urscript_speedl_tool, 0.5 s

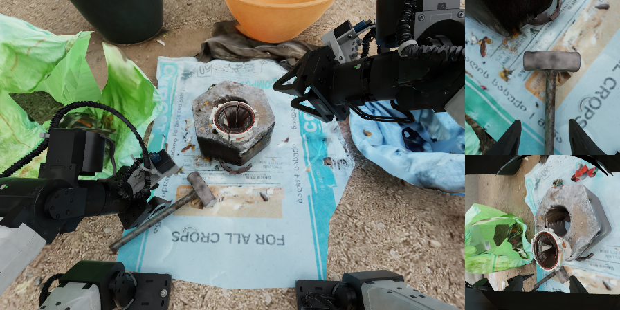R 90 295 285, -62 64 46, 69 72 -8, 51. L -174 457 155, 40 86 32, 59 2 -81, 49. Camera 556, -3 88 48, 100 3 0

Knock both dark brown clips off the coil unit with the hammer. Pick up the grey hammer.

halt
